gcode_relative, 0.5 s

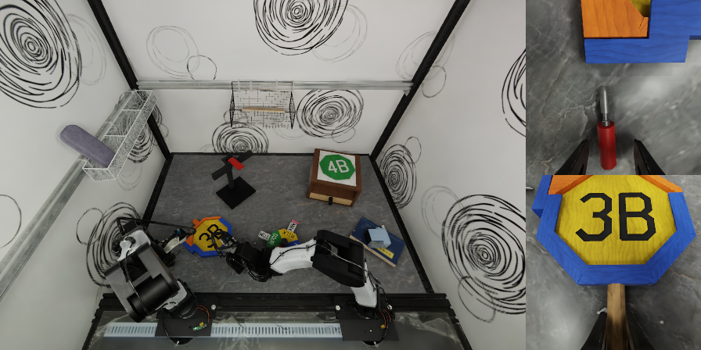R 186 165 15, 44 56 -70, 78 -62 0, 16. L 157 412 19, 11 -10 -99, -64 -77 1, 44. Camera -137 52 894, 64 -1 -77, 0 -100 1

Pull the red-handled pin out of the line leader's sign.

T1 G91 G1 X2.2 Y4.6 Z5.8 A1.5 B-0.6 C0.0 S0.0
T2 G91 G1 X35.5 Y-13.7 Z40.3 A-3.1 B7.2 C21.4 S45.3
